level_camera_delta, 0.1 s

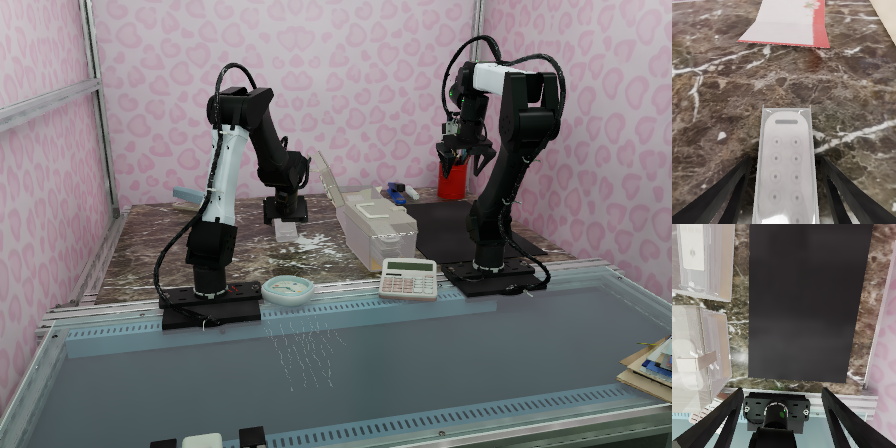R 305 326 1336, -6 97 22, 96 0 28, 80. L -142 501 1481, -10 72 68, 99 1 14, 71. Camera 520, 0 32 95, 100 0 0

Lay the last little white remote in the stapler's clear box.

R500500500500500500500 L500500500500500500497
